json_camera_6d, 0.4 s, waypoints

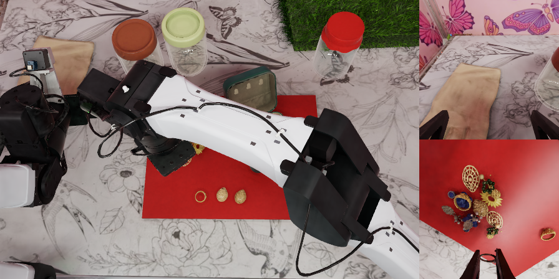R -70 26 715, 8 29 95, 60 75 -28, 20. L -272 -107 745, -9 -69 71, 100 -8 5, 95. Camera 720, -6 -39 -92
{"right": {"position": [-0.070, 0.026, 0.715], "rotation": [0.794, -0.597, 0.120, 0.604, 0.747, -0.277], "gripper": 0.020}, "left": {"position": [-0.272, -0.107, 0.745], "rotation": [-0.023, -0.715, -0.699, 0.996, -0.077, 0.046], "gripper": 0.095}}

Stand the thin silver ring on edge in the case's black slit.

{"right": {"position": [-0.056, 0.029, 0.663], "rotation": [0.535, -0.843, -0.049, 0.845, 0.534, 0.026], "gripper": 0.018}, "left": {"position": [-0.272, -0.107, 0.745], "rotation": [-0.023, -0.715, -0.699, 0.996, -0.077, 0.046], "gripper": 0.095}}
